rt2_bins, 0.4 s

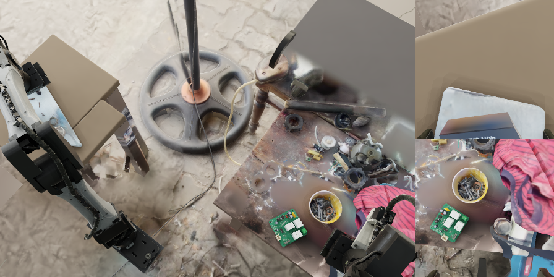R 283 -222 258, 44 5 -90, 11 -99 0, 76. L 146 659 173, 11 32 -94, 95 -31 0, 83. Camera 60 -12 1067, 28 21 -94, 60 -80 0

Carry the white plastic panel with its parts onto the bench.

0 128 128 128 128 128 128 46 128 129 141 128 128 128 77
